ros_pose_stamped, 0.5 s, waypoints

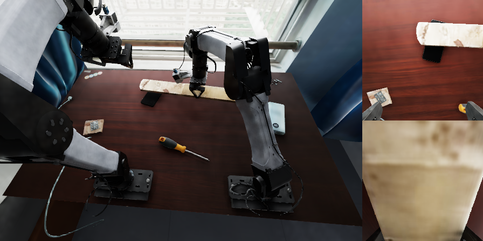R 412 -24 51, -6 -2 -100, 99 -13 -5, 78. L 315 255 265, 38 -2 -93, -9 -100 -2, 95. Camera -86 2 568, 53 7 -84, 7 -100 -4
right_pose: {position: {x: 0.4124, y: -0.0241, z: 0.0515}, orientation: {x: -0.751, y: -0.659, z: 0.029, w: 0.009}}
right_gripper: {position: 0.0784}
left_pose: {position: {x: 0.3150, y: 0.2549, z: 0.2653}, orientation: {x: -0.980, y: 0.045, z: -0.193, w: 0.000}}
left_gripper: {position: 0.0946}

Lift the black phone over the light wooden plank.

right_pose: {position: {x: 0.2709, y: 0.0082, z: 0.0654}, orientation: {x: -0.709, y: -0.705, z: 0.010, w: -0.006}}
right_gripper: {position: 0.0369}
left_pose: {position: {x: 0.4028, y: 0.2118, z: 0.1174}, orientation: {x: -0.990, y: 0.132, z: -0.046, w: 0.001}}
